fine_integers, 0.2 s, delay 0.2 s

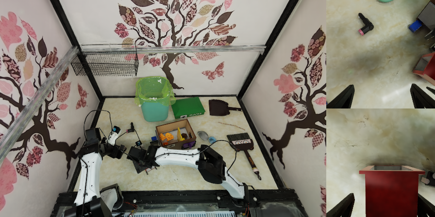R 189 167 48, 31 20 -93, 49 -87 -2, 88. L 245 316 133, 52 -25 -82, -43 -90 0, 85. Camera -124 62 889, 64 0 -76, -2 -100 -1
18875,16704,4826,-28841,-7497,-5466,8776,24519,31633,13315,28044,-6390,8896,8516

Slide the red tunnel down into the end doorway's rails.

19101,16156,4277,-29033,-7523,-5457,8772,24524,31607,13317,28028,-6396,8921,8554
